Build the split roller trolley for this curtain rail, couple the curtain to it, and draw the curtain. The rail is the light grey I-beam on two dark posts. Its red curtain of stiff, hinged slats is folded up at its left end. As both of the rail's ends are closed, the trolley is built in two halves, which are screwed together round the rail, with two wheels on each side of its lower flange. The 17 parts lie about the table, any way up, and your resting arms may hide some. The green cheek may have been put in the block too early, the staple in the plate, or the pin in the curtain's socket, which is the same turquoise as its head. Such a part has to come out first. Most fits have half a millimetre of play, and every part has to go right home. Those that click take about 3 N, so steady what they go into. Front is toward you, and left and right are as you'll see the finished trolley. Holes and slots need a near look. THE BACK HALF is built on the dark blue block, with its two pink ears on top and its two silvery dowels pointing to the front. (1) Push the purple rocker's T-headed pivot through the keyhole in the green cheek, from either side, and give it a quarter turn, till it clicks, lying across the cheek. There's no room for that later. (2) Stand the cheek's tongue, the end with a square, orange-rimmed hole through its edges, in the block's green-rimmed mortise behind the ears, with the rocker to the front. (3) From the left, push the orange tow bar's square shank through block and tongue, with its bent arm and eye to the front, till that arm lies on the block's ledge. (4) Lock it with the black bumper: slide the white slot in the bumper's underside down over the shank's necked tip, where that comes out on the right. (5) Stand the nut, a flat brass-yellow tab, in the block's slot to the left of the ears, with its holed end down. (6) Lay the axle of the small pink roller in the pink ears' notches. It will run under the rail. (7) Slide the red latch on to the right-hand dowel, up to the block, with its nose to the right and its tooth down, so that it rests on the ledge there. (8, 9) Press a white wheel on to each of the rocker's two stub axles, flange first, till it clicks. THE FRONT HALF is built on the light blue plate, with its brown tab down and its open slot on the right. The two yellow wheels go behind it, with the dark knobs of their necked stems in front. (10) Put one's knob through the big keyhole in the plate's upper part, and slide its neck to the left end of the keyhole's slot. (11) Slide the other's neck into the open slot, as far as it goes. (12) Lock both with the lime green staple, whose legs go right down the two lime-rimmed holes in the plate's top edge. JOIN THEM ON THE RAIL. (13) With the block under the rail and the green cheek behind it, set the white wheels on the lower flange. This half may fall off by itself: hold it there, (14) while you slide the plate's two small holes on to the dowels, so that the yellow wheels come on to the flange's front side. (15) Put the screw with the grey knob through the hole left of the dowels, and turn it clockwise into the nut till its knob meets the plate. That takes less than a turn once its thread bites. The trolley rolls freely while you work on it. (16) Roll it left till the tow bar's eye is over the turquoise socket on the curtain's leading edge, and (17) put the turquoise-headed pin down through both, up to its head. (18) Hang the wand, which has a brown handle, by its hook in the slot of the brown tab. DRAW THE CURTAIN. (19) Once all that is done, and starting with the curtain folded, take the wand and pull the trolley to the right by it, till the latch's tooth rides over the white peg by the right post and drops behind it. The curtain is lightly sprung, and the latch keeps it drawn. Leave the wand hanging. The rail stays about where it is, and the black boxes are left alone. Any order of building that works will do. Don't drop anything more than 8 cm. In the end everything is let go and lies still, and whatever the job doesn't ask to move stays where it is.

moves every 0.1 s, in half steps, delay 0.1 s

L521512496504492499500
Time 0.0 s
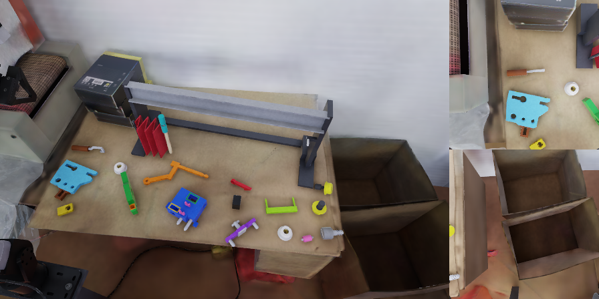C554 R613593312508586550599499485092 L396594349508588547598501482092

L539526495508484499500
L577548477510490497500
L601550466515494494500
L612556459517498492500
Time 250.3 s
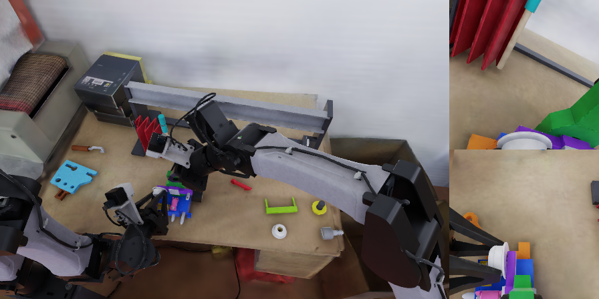C554 R469641330430570510513499599014 L460653326523516596587453487029

R500500500500500500490 L500500500500500500490
R500502500500500500515 L500500502500500500514
R502508498498500498515 L500500502500500500512
R502508496498500498513 L500500502500500500509
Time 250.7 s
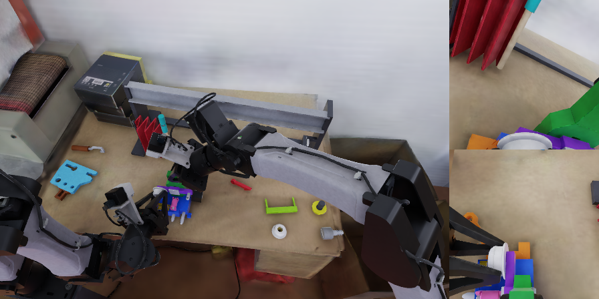C554 R469641330430570510513499599027 L460653326523516596587453487040

R502508496
R502506496
R502506496
R511500495 L489504493500496502500
R517494494 L480508483499494506500
R527484491498498498500 L478502467500494502500
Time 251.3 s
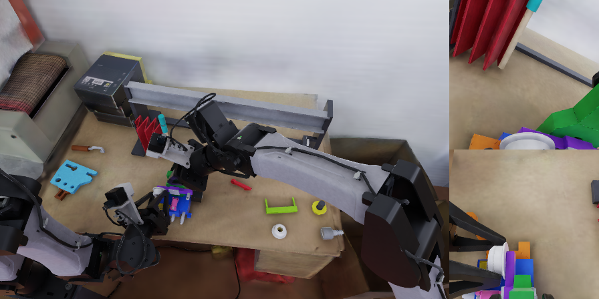C554 R469642330430571510513500599027 L459655326522517596589455488040

R538472489 L479488455502496496500
R542452487 L486480448497502496500
R548434486 L492482447488508499500
R550410502507496509500 L510472435467524510500
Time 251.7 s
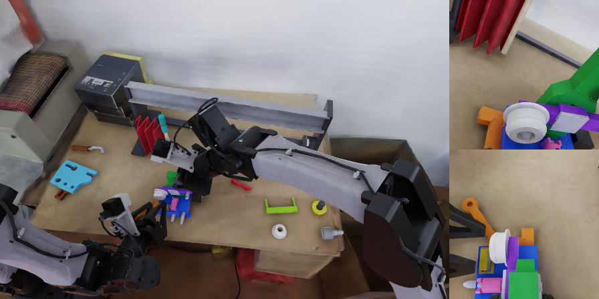C554 R473643329432573509514501599027 L460653316527522594587453486040

R550402516510496513500 L524468422449538520500
R583432528512512518512 L513474409432544528500
R617470531510526519512 L494490401425546535500
R640502521509536521506 L459504408433538540500
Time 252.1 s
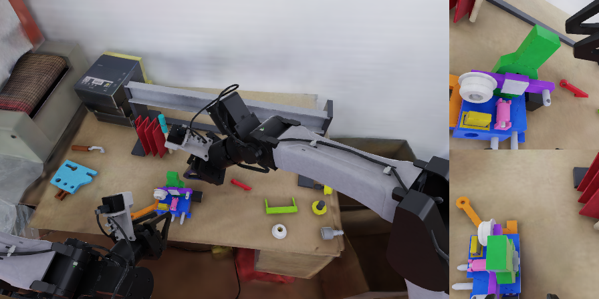C554 R485641332431571514520501598039 L466645305543545578585450482040

R634502527515542526500 L436506417443530539500
R622502527520546531500 L444492433463520526500
R615502530524548531500 L460478445479514509500
R597502528525542527500 L476480465490508503500
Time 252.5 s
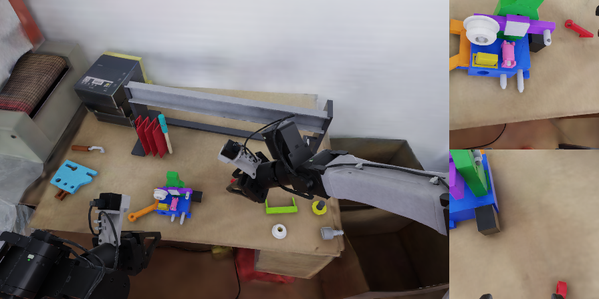C554 R512656331432568529542504590039 L460644294546566559588457480040

R581502526526536521500 L484484482494502499500
R546496518522524515500 L491486493
R525496507515514508500 L497484494
R506478513515508508500 L501484492
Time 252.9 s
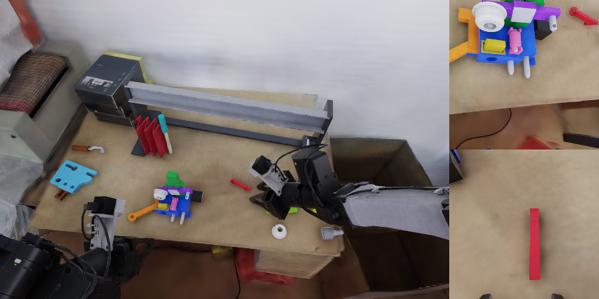C554 R520663329433565537551504586039 L458644293545567559589458481040

R504472515513506506500 L501482492497502496500
R504474513510506503500 L501484494
R507478509508506503500 L500490496
R507480509506506501500
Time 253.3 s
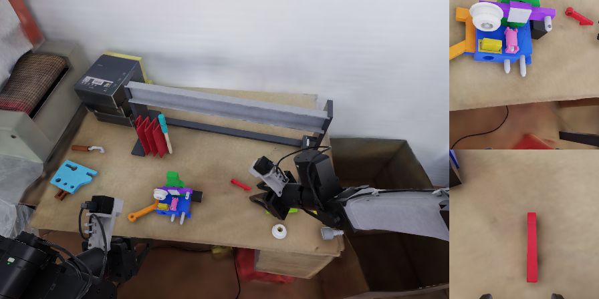C554 R520662330432563539551502586039 L459642292546567558588456481040

R507480509506506501500
R507480507506506501500
R505482507506504503500
R503484504504502502500
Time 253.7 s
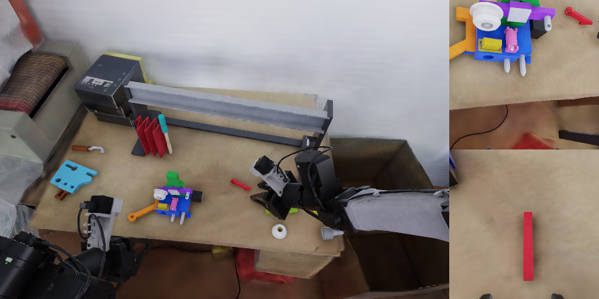C554 R520661331433562541553501585039 L459642292546567557588456481040

R501490504
R502496502
hold
hold
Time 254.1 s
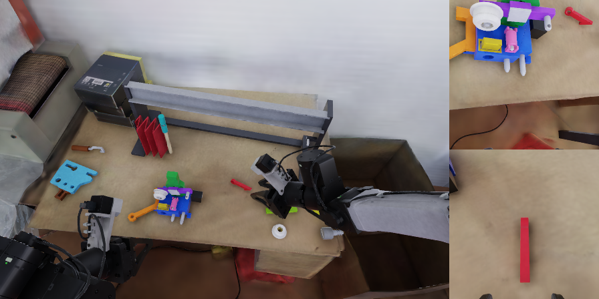C554 R521660331433561542553501585039 L459642292546567557588456481040

hold
R482510514502502502500
R465520526503502504500
R458530531
R454542529
R461538519500498500500
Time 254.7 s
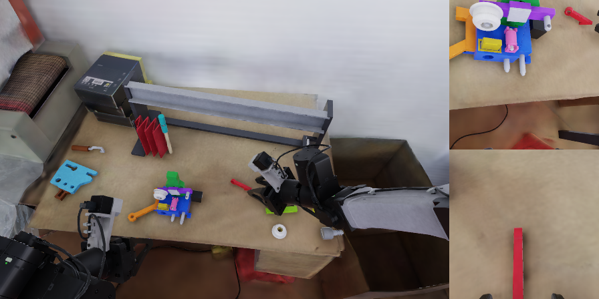C554 R517663335432560543554501584039 L459642292546567557588456481040

R468530514500496500500
R474522511
R481518508
R483520504
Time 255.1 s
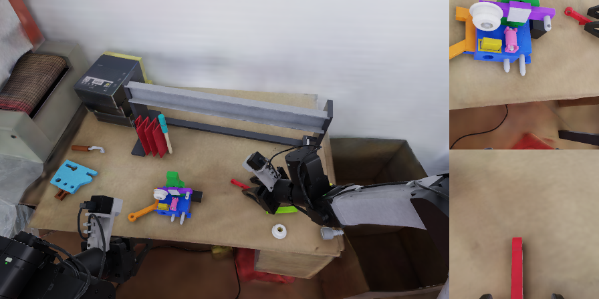C554 R515664336432559543554500584039 L459642292546567557588456481040

R484518502
R484520502
R484520502
R488516501
R494510499
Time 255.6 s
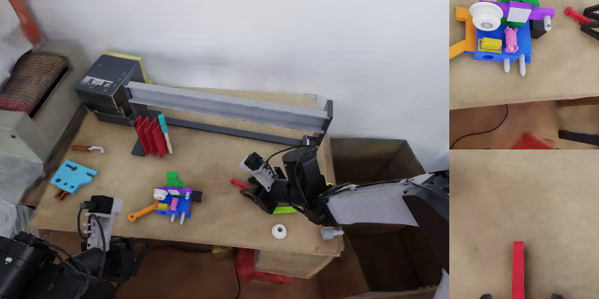C554 R514666336432560542553501585039 L459642292546567557588456481040

hold
hold
hold
hold
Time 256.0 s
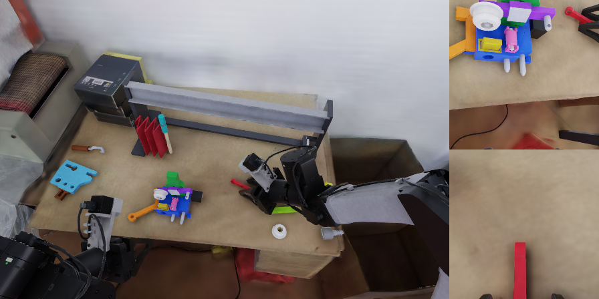C554 R514666336432559542553501585039 L459642292546567558588456481040

hold
R500500500498500500461
R500500498498500500461
R500500498498500500483
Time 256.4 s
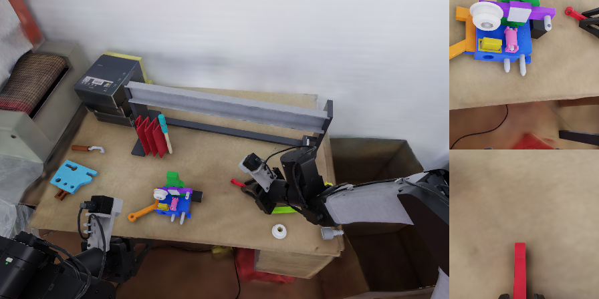C554 R513666337432559543553500585007 L459642292546567558588456481040

R502504498498500498494
R502504496498500498494
R502504496498500498494
R502504496
R502502496
R502502496
R502502498
hold
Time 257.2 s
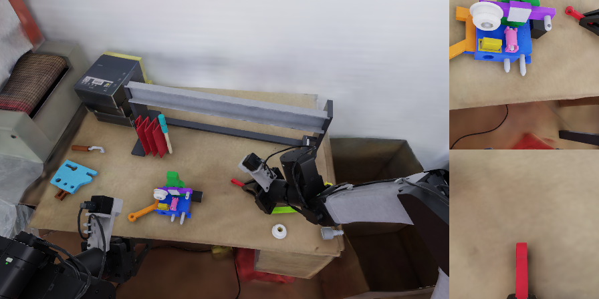C554 R513666337432560542553501585007 L459642292546567558588456481040

hold
R502494496498500498494 L511498493504524502500
R505488495496500498494 L522498487505548505500
R507472495494502497494 L520488504515574508500
R509456495496502498494 L511482528523588507500
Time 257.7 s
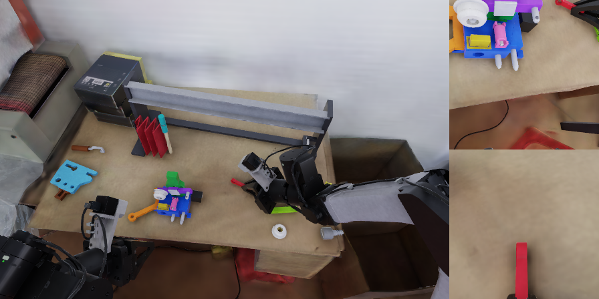C554 R514666336433562541553502585007 L460641293555568549584459463040

R489434476500500500494 L506476553533596510500
R468414466505498505494 L509474558539606513500
R426418426511478511494 L513476560541614513500
R400432397510462513494 L515478554539622513500
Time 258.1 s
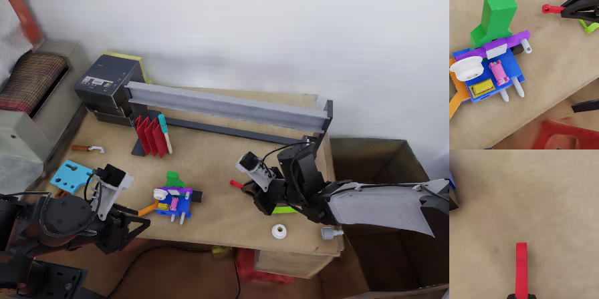C554 R509658330431562538550501587007 L456638308562568539572471437040

R390464378508454513494 L524472547535628506500
R389484369508450515494 L539458541532632498500
R390508380506448515494 L542462537535630496500
R390534392506448515494 L536468535535624494500
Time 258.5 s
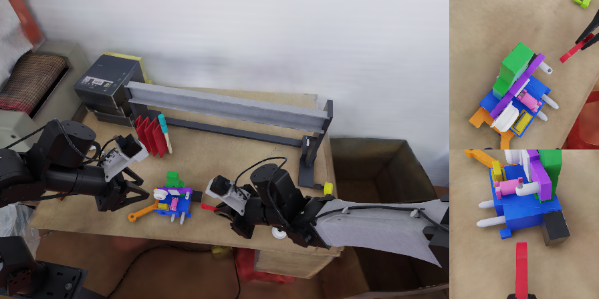C554 R489657308421559520525501597007 L457637325567573512531486406040

R423552436503464510494 L531474526537606493500
R450540478505480509494 L530482522535590492500
R473506507506490513494 L526496503521560493500
R482496516507494511494 L524502499509536493500
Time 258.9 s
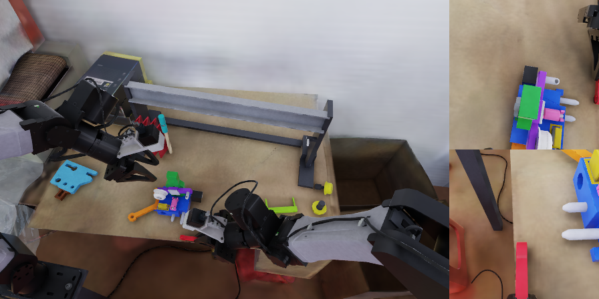C554 R482666302420559511515502599007 L462636332567574497494501400040

R489496511505494509494 L515500490501520492500
R493496507503494508493 L511494489499512492500
R495496505503494506493 L507490489497510490500
R495496505503494506493 L507490489497508490500
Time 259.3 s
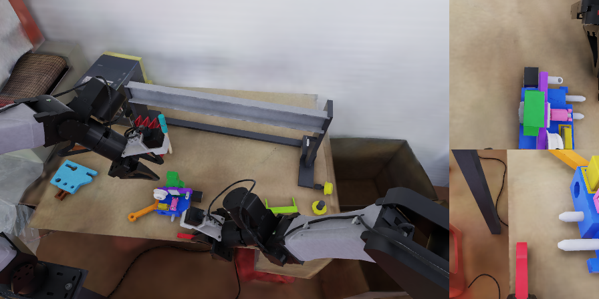C554 R481666302420559511515502599007 L462637332567574496491503400040

R495496505503494506493 L509490489495508489500
R495496505503494506493 L507490489495506491500
R498496504503496506493 L507492491497506492500
R498496502503496504493 L505494495497504494500
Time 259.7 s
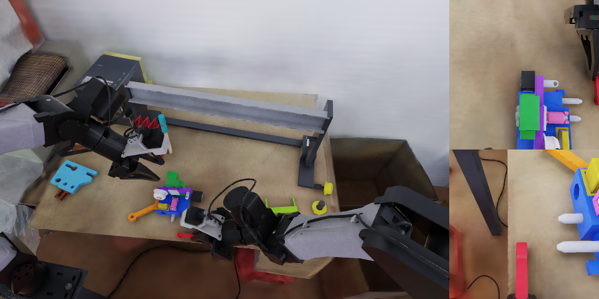C554 R481666303419557510513501599007 L463636331569572493488502401040

L502496496
hold
hold
hold
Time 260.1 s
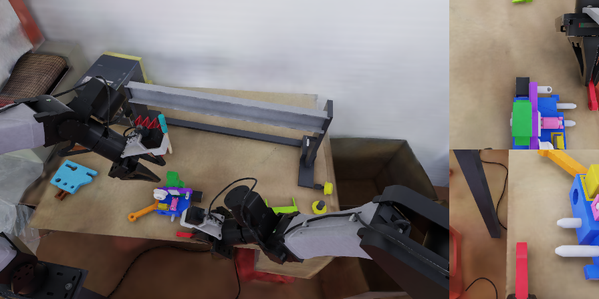C554 R481665303418556510512500599007 L464636330570571491487501401040

hold
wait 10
L517514506504498500500
L537524511506496497500
L541534507506498499500
